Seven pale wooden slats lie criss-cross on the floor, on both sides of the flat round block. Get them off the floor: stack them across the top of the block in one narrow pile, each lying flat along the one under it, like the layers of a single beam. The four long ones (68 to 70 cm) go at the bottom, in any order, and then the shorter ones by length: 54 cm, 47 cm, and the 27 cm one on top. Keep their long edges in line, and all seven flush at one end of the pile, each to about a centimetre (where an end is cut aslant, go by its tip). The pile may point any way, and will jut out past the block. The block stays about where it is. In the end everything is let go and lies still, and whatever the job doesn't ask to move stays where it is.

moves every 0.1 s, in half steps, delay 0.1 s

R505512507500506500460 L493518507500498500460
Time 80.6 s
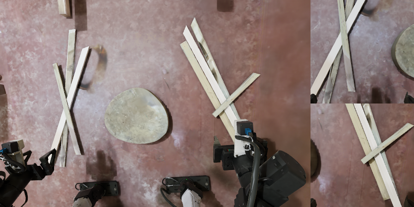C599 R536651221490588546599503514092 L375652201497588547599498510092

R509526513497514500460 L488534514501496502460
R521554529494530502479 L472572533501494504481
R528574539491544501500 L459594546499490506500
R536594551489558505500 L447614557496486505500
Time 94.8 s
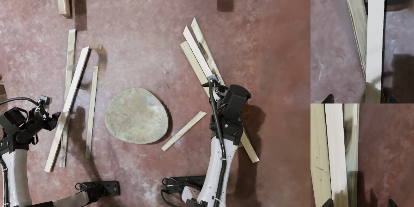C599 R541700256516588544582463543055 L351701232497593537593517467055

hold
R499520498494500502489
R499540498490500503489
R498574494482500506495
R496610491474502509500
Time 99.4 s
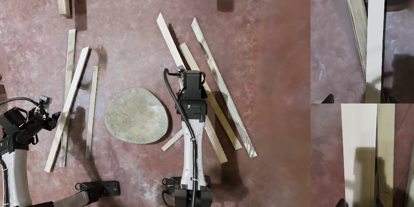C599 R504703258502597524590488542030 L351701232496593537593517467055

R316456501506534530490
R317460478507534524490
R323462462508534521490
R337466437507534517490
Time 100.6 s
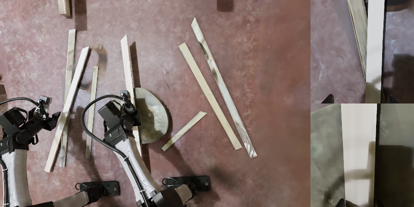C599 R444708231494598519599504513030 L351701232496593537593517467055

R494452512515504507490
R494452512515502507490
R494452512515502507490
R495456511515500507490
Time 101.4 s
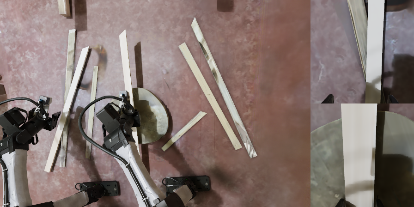C599 R444702233492596526599505512030 L351701232496593537593517467055

hold
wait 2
R500516500496500498490 L500520500495500496494
R500530500491500494490 L500542497488500494494
R502542499490500493490 L504580492479500488500
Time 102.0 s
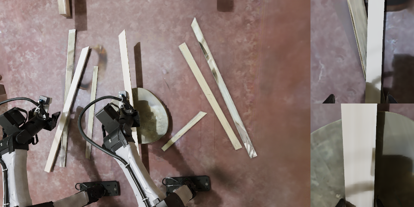C599 R443702233491596526599506512030 L351701232497593537593516467051

R502556499487500489490 L506616491470500482500
R503556498486500490490 L508618487470500482500
R503550498489500491490 L509598489477500485500
R502534499491500494490 L507566493485500489500
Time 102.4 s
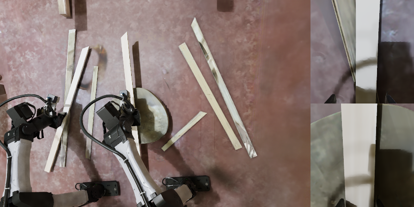C599 R444708232495597522599503512030 L351715230503597523594505466050

R502526499494500495490 L508556494489500491500
R502524499494500495490 L507546495490500493500
R502522499494500495490 L505538497493500493500
R502524499494500495490 L506532498494500495500
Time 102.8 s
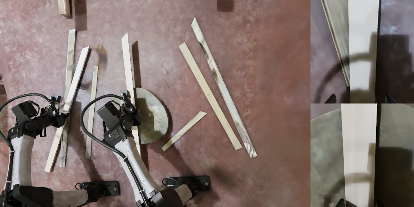C599 R444708232495597522599503512030 L352718229505598521594503465050

R500522500495500496490 L506530498494500495500
R502518499495500496490 L506530498494500495500
R500508500 L504530499494500495500
L504524499497500495500
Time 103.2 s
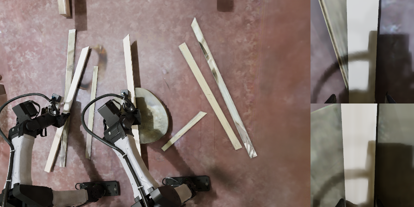C599 R444711232497598519599501512030 L352721229506598519594501465050

L504510502
L502500503
L501500504
hold
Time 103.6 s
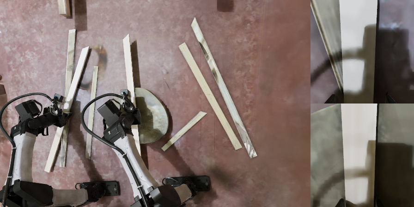C599 R444711232497598520599501512030 L352722229507598518594500465050

hold
hold
hold
hold
R500500500500500500525 L500500500500500500465
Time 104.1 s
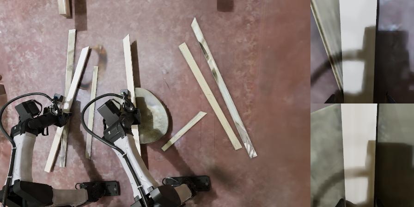C599 R444711232497598520599501512030 L352722229507598518594500465050

R500500500500500500525 L500500500500500500465
R502502499500500500517 L500500500500500500484
R504506495 L500500500500500500485
R504506495 L500500500500500500485
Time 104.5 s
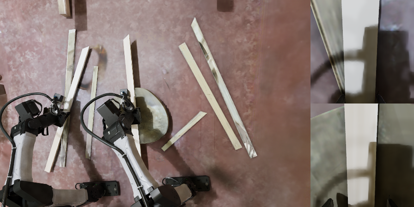C599 R443710233496598520599501512055 L352722229507598518594500465030

R504506495
R502488496502500503500 L498482501501500502490
R502468499506500505500 L498466504504500502490
R523436508515498511500 L505424511511500505490
R545404515524496517500 L511386519519498509490
R592412530526490513500 L559372544520494508490
R639440543523486505500 L600366568523488508490
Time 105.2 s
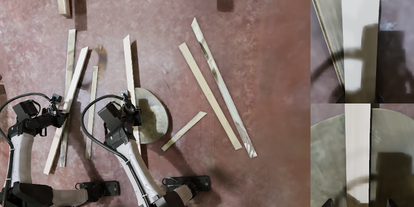C599 R448700235490595530599506512055 L353715229507598519595500468030

R665484545514480495500 L643386580520484503490
R664508538507474490500 L659410568513478498490
R656510536506470488500 L654424547508470497490
R650506535506468488500 L649428541506466498490
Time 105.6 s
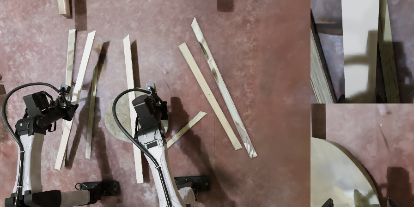C599 R478700245494593535599501514055 L380704242507597524596501471030

R649500536506466488500 L652440527506464498490
R649502536506466488500 L654456520505462497490
R648506539504466488500 L654478496502460496490
R647510545504466488500 L654488481499460496490
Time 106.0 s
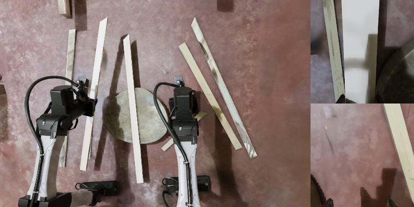C599 R503700250497593537598494521055 L404697246507596526598498481030

R647510548502464489500 L649490460500460497490
R647508548500466490500 L642490448500460497490
R632506544499468491500 L620496441502462499490
R614506539500470493500 L597504436502464499490
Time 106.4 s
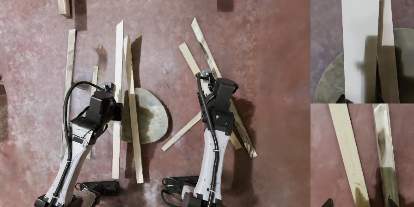C599 R533703258501594535594487531055 L435697238507596525600494496030

R578504530500474497500 L552516453501472502490
R553500523502478499500 L519522472502478503490
R525498514502482503500 L499506488506486505490
R510498510503486505500 L488496494506490508490
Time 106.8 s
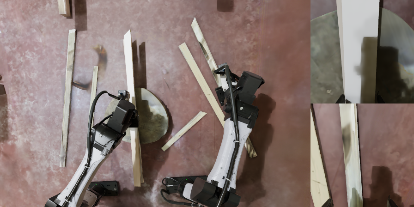C599 R544703261502594533591485538055 L443702233506597524600492506030

R500500507503490505500 L488492494506496508490
R499502506502494506500 L489490495506498505490
R500502503502496506500 L490490493505498507490
R498502504502496506500 L490490493505498507490
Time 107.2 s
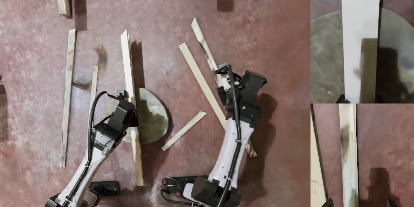C599 R544703262500594534590485541055 L443703233504597524599493509030

R500502503502498506500 L493486493506500505490
L497484495505500504490
L500482497
L503482500
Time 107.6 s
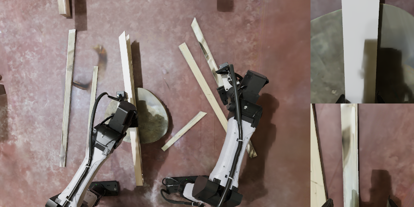C599 R544703262498594535590486542055 L441703232501597525599496509030

L503488500
L502494499
hold
hold
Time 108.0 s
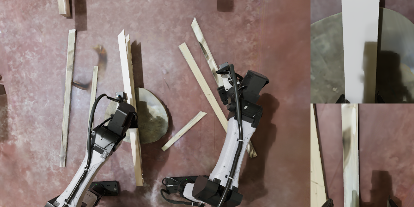C599 R544703263497594535590487542055 L442701232502596527599496509030

hold
R500520497496500501494 L501514502496502501490
R501542494490500503494 L501528502492502503490
R500578490482500506500 L501540502489502505490
R500604483476500507500 L500554500485502506490
R499594481479500508500 L500558500485500506490
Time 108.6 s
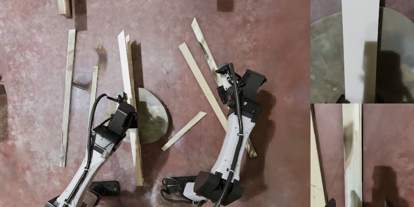C599 R544711262495596529590492543049 L441702232501597526600496509030

R497574482482500506500 L501554502486500505490
R498548487488500504500 L501540504491500504490
R497536490491500501500 L501532504492502503490
R499522491494500502500 L501530504492502503490
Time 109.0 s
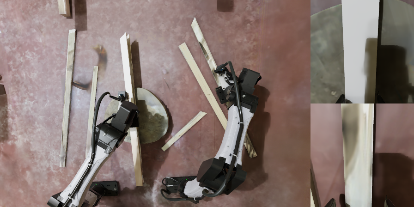C599 R543724259491598519590500543049 L441706232499597522600499509030

R498512494 L502528506492502503490
R499506496 L501530504492500503490
R499506496 L502528506494500502490
R499506496 L503522505
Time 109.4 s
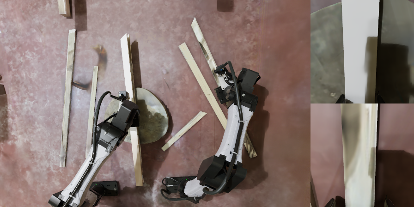C599 R543725259491598518590500543049 L441707231498598521600500509030

R499504496 L503508505
R499506496 L502500506
R499504496 L503496505
R499504496 L501500502
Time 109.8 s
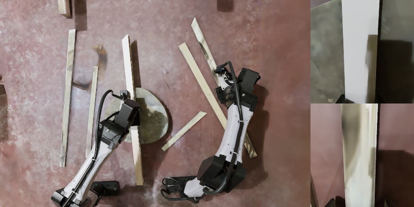C599 R543725259491598518590500543049 L441709232498598519600500509030

R499504496
R499504496
R499504496
R499504496
R499504496
R499504496
R499504496499500498465 L499500498498500501526
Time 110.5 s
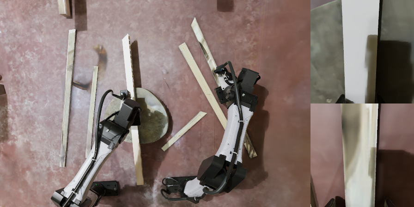C599 R543725259491598518590500543049 L442709232498598520600500509030

R500502497499500498465 L499500498498500501526
R502500499500500500484 L499500498498500501517
R500500500500500500485 L498504497
R501500502500500500485 L498504497
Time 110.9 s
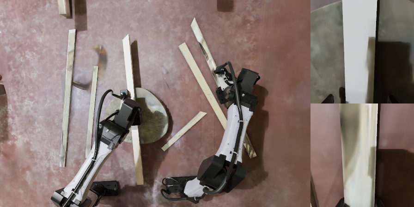C599 R543725259491598518590501543030 L442709232499598520600499509055

R500500500 L498504497
R502482503503500498490 L499484498503500498500
R503464505505500497490 L501466502508500497500
R493422507511500495490 L479434508517502493500
R486380512519500492490 L453402514526504489500
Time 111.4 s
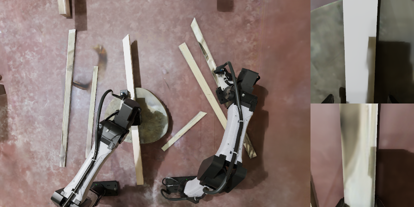C599 R543725258490598517590501543030 L442708232499598520600499509055

R438360512521500492490 L399408523530508491500
R393354519525502494490 L353440528525508497500
R345374517520504498490 L328488524512512506500
R324400512512508504490 L331518517504518512500
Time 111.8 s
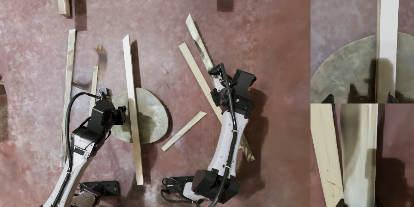C599 R530709259492597523589496545030 L421696240502593536599494509055

R330418506509516506490 L338522514502522513500
R337420506507522507490 L342512517504524512500
R341416505509526506490 L342508519504524512500
R339410509512530506490 L343514521501526512500
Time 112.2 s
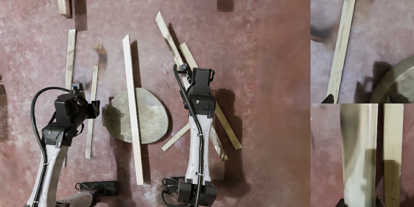C599 R501704257490598518590501543030 L392699243498593537600500505055

R337412508517532507490 L345520527499526513500
R335424500516536508490 L347522533498526511500
R341440473511538509490 L363516529500524510500
R346446460513538511490 L380512524500522507500
